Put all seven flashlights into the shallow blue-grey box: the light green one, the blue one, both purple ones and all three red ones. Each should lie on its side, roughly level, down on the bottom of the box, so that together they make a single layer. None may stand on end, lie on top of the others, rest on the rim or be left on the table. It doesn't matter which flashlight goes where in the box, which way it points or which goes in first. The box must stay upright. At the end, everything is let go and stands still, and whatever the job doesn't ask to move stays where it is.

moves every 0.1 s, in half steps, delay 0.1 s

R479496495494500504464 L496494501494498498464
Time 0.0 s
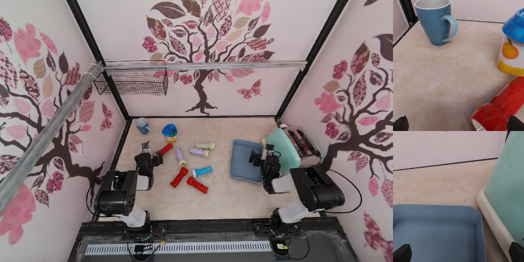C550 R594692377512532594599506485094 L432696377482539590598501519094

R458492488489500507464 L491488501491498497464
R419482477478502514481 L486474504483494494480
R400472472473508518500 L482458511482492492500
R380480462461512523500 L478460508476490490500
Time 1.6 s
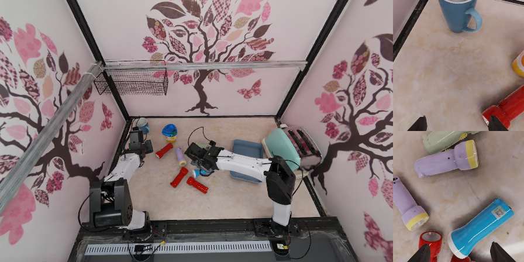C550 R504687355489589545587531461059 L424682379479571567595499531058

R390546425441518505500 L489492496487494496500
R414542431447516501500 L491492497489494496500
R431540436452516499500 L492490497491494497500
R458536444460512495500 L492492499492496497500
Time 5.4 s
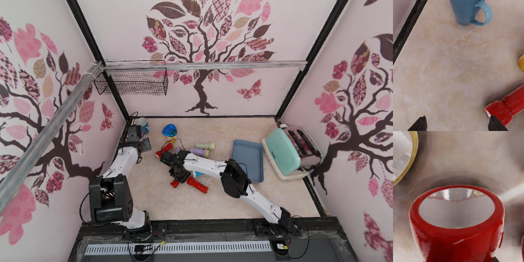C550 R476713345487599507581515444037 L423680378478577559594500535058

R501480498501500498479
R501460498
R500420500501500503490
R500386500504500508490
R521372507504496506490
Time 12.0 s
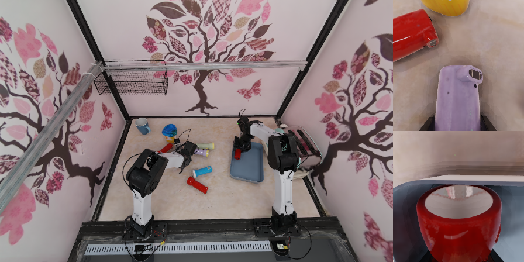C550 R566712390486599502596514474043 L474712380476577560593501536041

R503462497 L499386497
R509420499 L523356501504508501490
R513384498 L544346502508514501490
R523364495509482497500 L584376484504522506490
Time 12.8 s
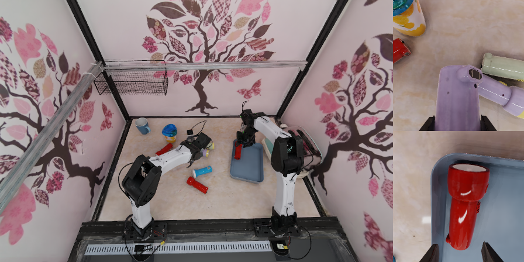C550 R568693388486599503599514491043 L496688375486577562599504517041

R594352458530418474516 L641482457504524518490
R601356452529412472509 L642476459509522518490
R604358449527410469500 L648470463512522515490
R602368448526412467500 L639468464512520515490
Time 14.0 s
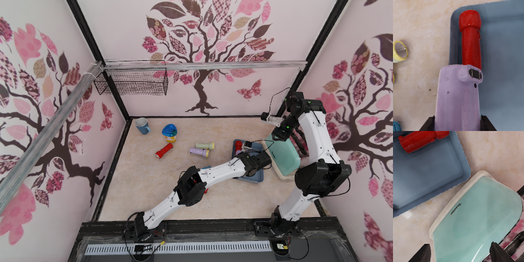C550 R602651373503597525560479577058 L558688360501574568596519478041

R517460476508486490500 L497478495508500509490
R513466481507492492500 L490480499508498507490
R512466483508496494500 L494478500509498505490
R512466483508498494500 L497476501509498503490
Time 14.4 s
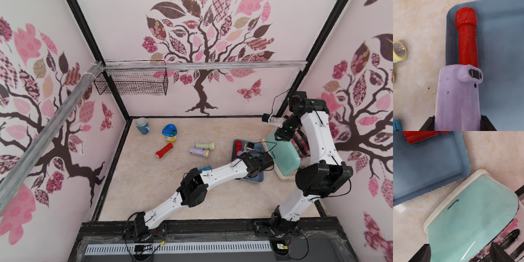C550 R603650372503597525554477581058 L559688359499574567595522476041

R512466483508498494500 L497476501509498503490
R509470486508500496500 L500478500508498501490
R506480489 L501486498
R503494497 L500494500
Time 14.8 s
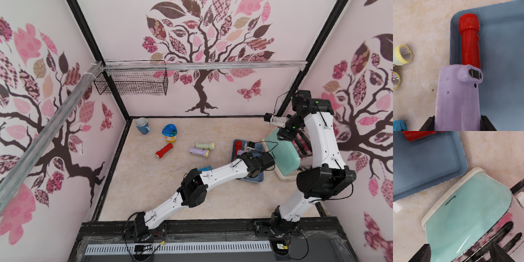C550 R604646370505596528553473581058 L558685359498572570594524478041

R502504501
R501506503
R501506504
R501506504
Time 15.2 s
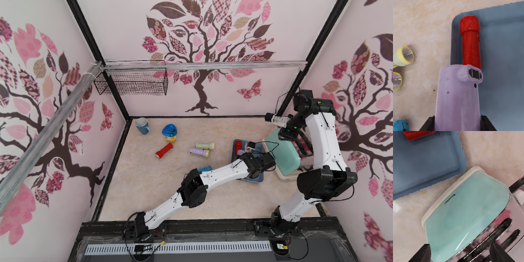C550 R605645370505596529553473581058 L558685359498571570594525478041

R501506504
R501506504
R501506504
R501506504
R501506504
R499504504
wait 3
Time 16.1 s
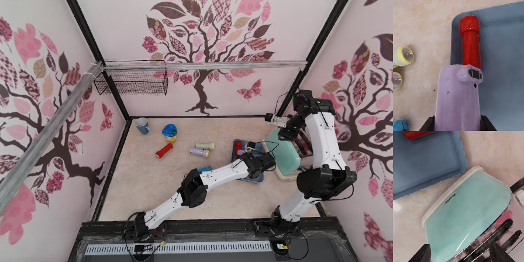C550 R605646370505596528553474581058 L558685359498571570594525478041

hold
L499512510
L495524521499500502490
L494542523496502505490
L491554527494502511490
L491568520491502514490
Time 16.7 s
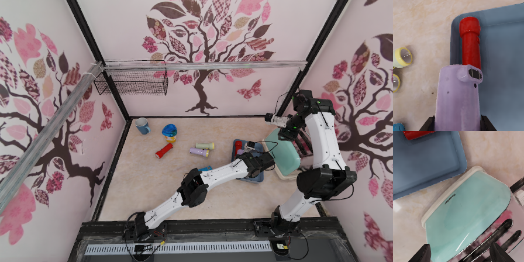C550 R605646370505596528553474581058 L558687361498571571595524479041

L494574511491504514490
L499570502493504508490
L502562501495504503490
L502564501
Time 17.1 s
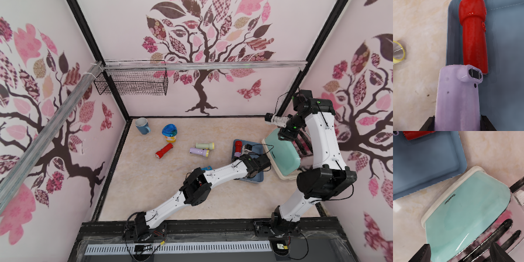C550 R605646370505596528553473581058 L557698363493572569593529478041

L502562501
L502556501
L504550501
L498552499
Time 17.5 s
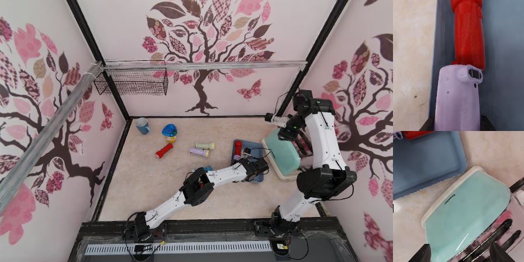C550 R605646370505596528553473581058 L558706363494572569593529478041

L498542499
L496532501
L494524500
L494520500
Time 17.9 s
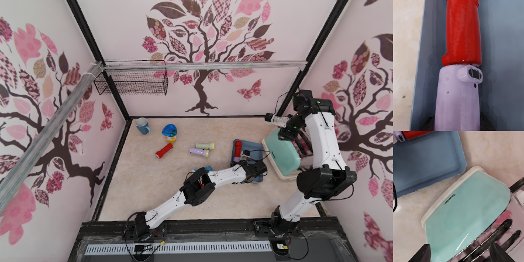C550 R605646370505596528553473581058 L558710363494572569593528478041

L494518500
L494518498496502505514
L494518498496502505506
L494516498496502505500
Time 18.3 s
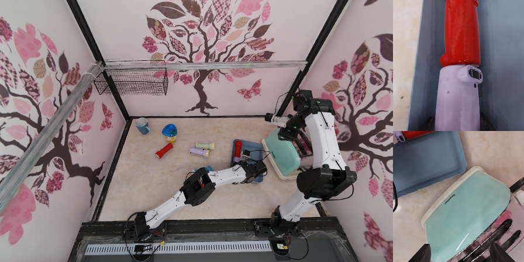C550 R605646370505596528553473581058 L558710363495572569593528478046

L494514498496502505500
L499494496496502505500
L506472496496502505500
L517432493501502498500
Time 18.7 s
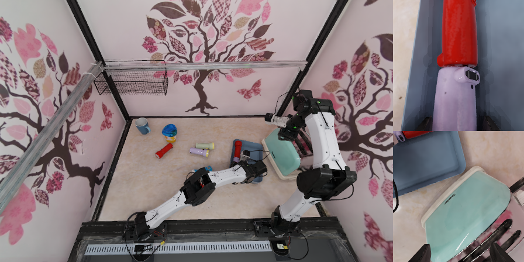C550 R605646370505596528553473581058 L559710363495572569593528478047

L523400487505502491500
L496390486504506495500
L473390487500508500500
L419404496499512504500
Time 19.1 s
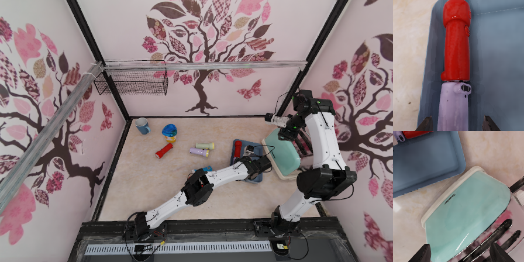C550 R605646370505596528553473581058 L561700364498571570594525477047

L385408508498516499500
R482510492 L354430520499518496511
R465520486497500501500 L360440539503520486511
R430540470494500500500 L368456540505522485507
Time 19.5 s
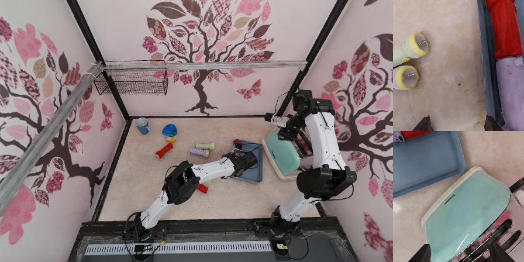C550 R604647370505596528553474581058 L538693363495574567591531472054

R405544457494500500500 L377466534505526485500
R383550446494502500500 L380464531507530485500
R377552446496506501500 L380458531507532485500
R375560445494510500500 L377454532508532488500
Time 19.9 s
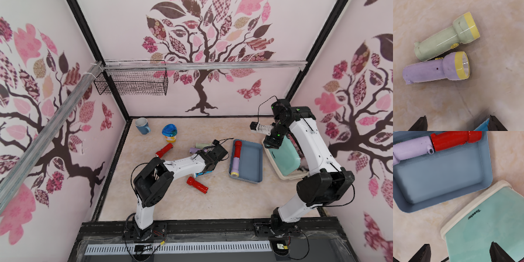C550 R587656364503598521549481585058 L510693368499576564589530466057

R374566447494512500500 L377456532508534488500
R376566448494514500500 L381464527508534490500
R376566450494514500500 L387474523507536492500
R376568450494514500500 L398480520508536494500
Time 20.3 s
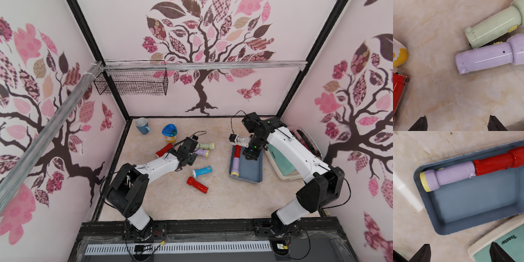C550 R564667354502599514548487587058 L484690373505577564588527460057

R373578451492514499500 L408484517508536494500
R373586451488514498500 L419488515510536495500
R373586451488514498500 L427490516511534493500
R373584451487514500500 L440492514511534493500
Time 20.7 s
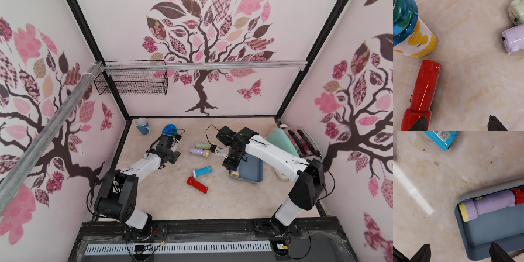C550 R541678345502600509548491587058 L463692376510578562585526454057

R371578450489512502500 L447492514513532494500
R376564456490512505500 L460496512513530494500
R385556459492510506500 L466504507510528495500
R406546466492510504500 L477508507508524496500
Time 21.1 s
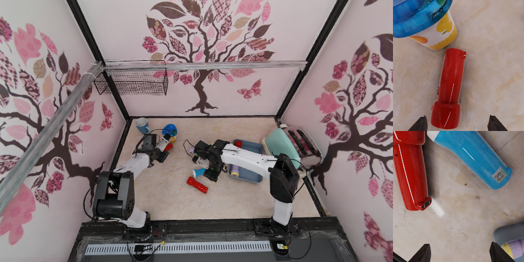C550 R521691338503600503550496587058 L449693379515577562581526448057

R422540469493508502500 L482508504508522496500
R443532474493506502500 L492504506508520496500
R457526477494504500500 L496500505508518494500
R478516484 L505496504508514494500
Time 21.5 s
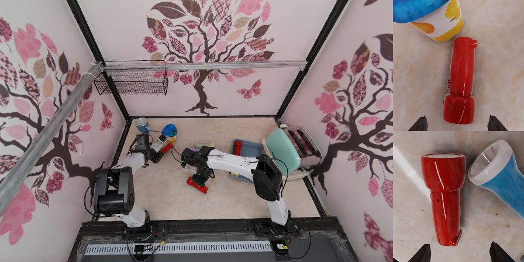C550 R508697334501600501552499585058 L443696379518577561579526444057

R491508490 L511490504508512494500
R501506492 L516488503508510494500
R503504492 L516488503508510494500
R503506492 L514488503508508494500
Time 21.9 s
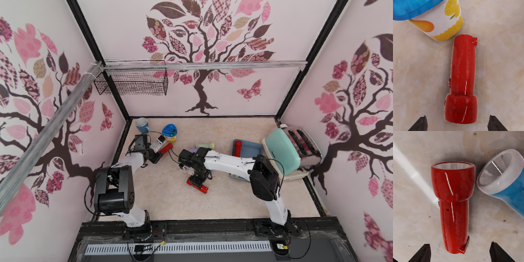C550 R505698333500600500553500585058 L442697380519577561577526442057

R503506492 L514490503506508494500
R504506493 L513492500506506496500
R504504493 L509492499503504497500
R504502495 L504494499
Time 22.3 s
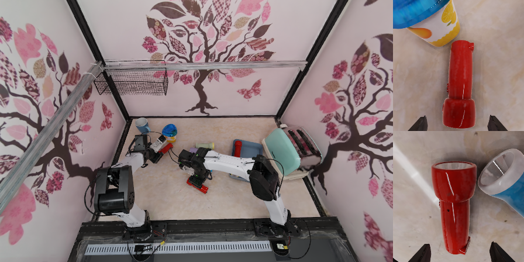C550 R505699333501600499553500585058 L444696380523575562576526441057

R504502495 L502492501
L500492500
L500492500
L497492501
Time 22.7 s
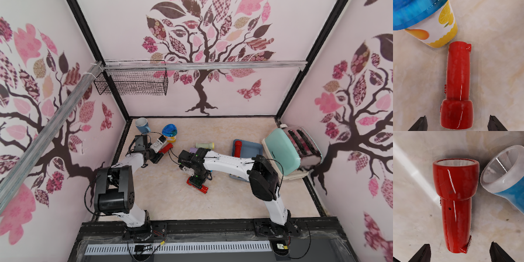C550 R505699332502600499553500585058 L444696380524575562576525440057

L498496499
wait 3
R493526502
R487552502
R484570505
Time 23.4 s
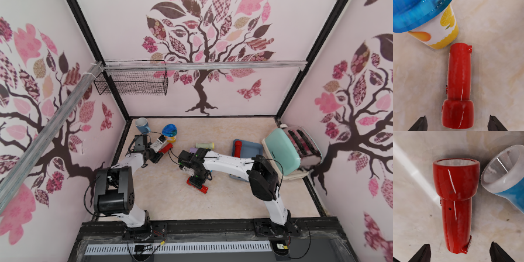C550 R505700332502600499553500585058 L444695380524574562576526440057

R487580506
R487564506
R487548508
R487528508504502506500
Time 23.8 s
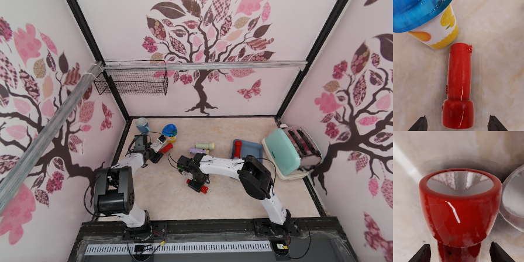C550 R504711332504600497553500585058 L444695380524574562576526440057

R491516508503502505500
R497510503
R499510502
R502510501
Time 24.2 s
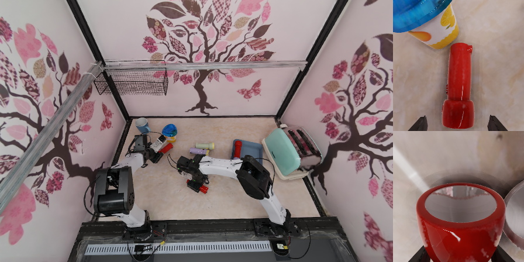C550 R503713333502600499553500585058 L444695380524574562576526440057

R502508501
R502506501500500500460
R499504502500500500460
R500502500500500500476
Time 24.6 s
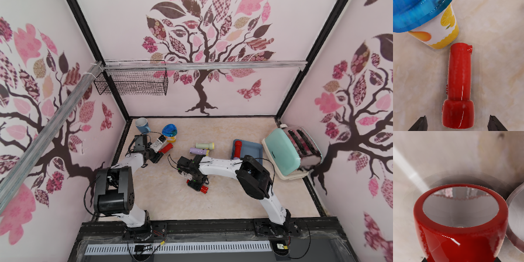C550 R503713333502600499553500585038 L444695380524574562576526440057

R502502501500500500479
R502482501500500500479
R502462501500500500479
R502424501
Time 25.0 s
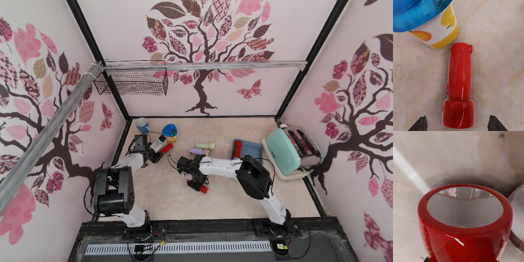C550 R503713333502600498553500585037 L444695380524575562576526440057

R499384502
R512360515503498503490
R534354524506494502490
R580372544506490500490
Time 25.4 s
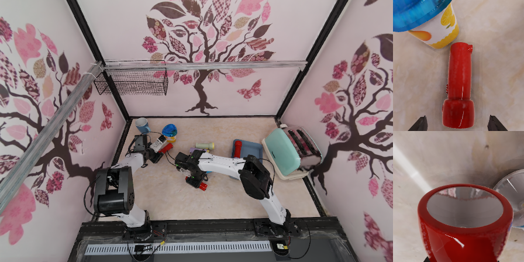C550 R502703333503600498553500585037 L444695380523575562576526440057

R614388570506486500490
R638416591508484501490
R649440597509480497490
R649460597511474498490
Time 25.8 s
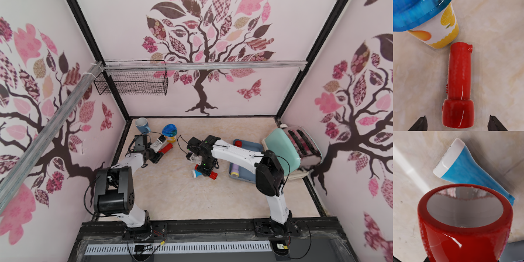C550 R517692345502600498552500585037 L444695380523575562576526440057

R643466597513470498490
R639466600515470501490
R634462604518468502490
R633460606519468500490
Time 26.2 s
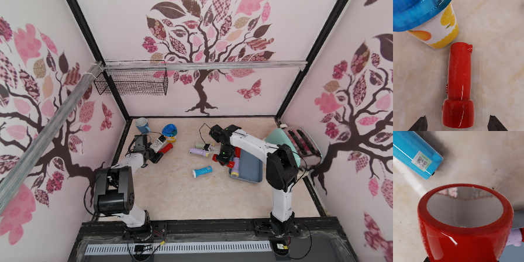C550 R541692360505600499547499588037 L444695380523575562576526440057

R634462604519468500490
R630462603518468498490
R625462605518468498490
R610470598516470497490
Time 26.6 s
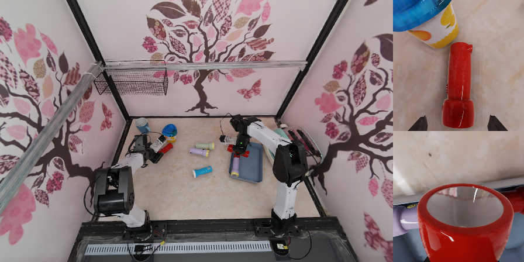C550 R564690376504600504540495591037 L444695380523575562576526440057

R602482585512472496490
R585486567508474494490
R573484558508478496490
R554480546508480496490
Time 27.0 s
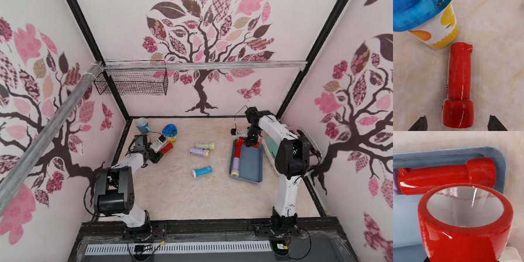C550 R580690389504600509532490594037 L444695380523575562576526440057

R544480534506484496490
R528480518503488497490
R516480510503492499490
R509480503503494499490
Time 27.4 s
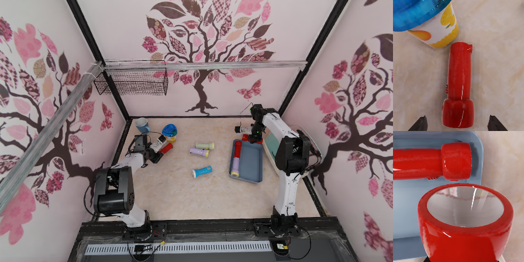C550 R585690394505599511527488596037 L444695380523575562576526440057

R508480503
R508480503
R508480503
R508482503
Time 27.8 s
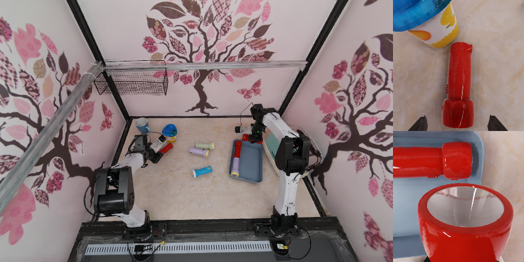C550 R586689394505599511525488596037 L444695380523575562576526440057

R506486502
R504490499
R503492499
R500494500
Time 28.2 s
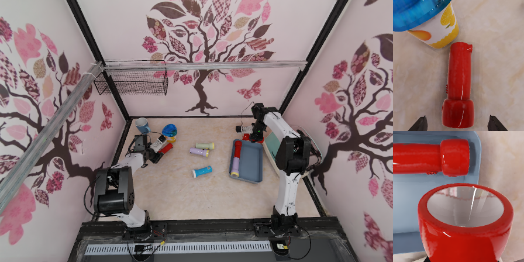C550 R587688395505599511525488596037 L444695380523575562576526440057

R500494500
R499494502
R499494502
R499494502
R499494502
R499494502
R499494502
R500494500
R500494500
R509512499500502500490 L502514513494502492494
R518530498500504500490 L506530527490506486494
R520556496 L513548542489506484500
R519574494500506500490 L523558550490506486500
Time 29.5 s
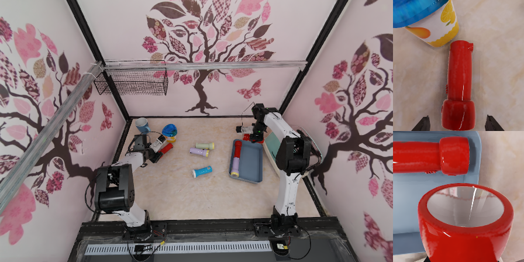C550 R588690394505599511525488596037 L444698381525576560576522439052

R509578499 L533558553495506490500
R503574505 L538556561503504492500
R500564513 L538542561506504494500
R501566511 L532532555508502494500
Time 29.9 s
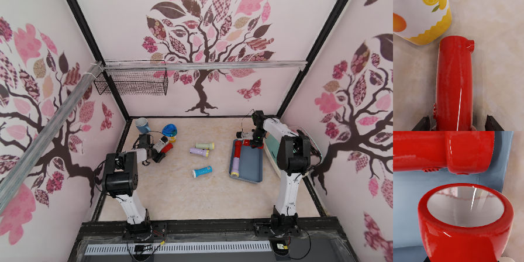C550 R589701392505599510527489596037 L447710386529579554576515436052

R501564509 L519514544510500495500
R501568503 L513504536508498496500
R501566498 L511504525
R501568496494500500490 L510506520
